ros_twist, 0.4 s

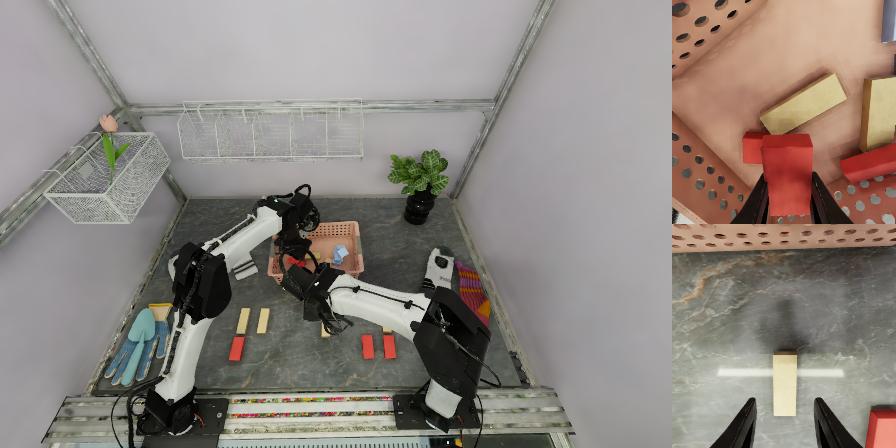R 228 -35 71, 24 1 -97, -1 -100 -1, 43. L 420 56 62, 9 -7 -99, -54 -84 1, 29. Camera -50 -63 790, 64 -1 -77, -2 -100 0

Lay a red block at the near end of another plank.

right_twist: {linear: {x: 0.005, y: -0.075, z: 0.069}, angular: {x: 0.02, y: -0.03, z: 0.08}}
right_gripper: {position: 0.050}
left_twist: {linear: {x: -0.036, y: 0.001, z: 0.127}, angular: {x: -0.01, y: -0.02, z: 0.07}}
left_gripper: {position: 0.000}
